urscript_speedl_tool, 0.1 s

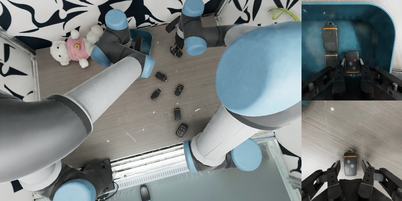R 156 720 442, -1 100 1, 73 0 68, 51. L -119 710 378, 0 100 0, -15 0 -99, 30. Camera 744, 0 98 20, 100 0 0

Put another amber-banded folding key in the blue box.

speedl(in_tool([0.001, 0.001, -0.010, 0.00, 0.00, 0.00]), a=5) # right
rq_move(224) # right
speedl(in_tool([0.000, 0.000, 0.000, 0.00, 0.00, 0.00]), a=5) # left
rq_move(254) # left
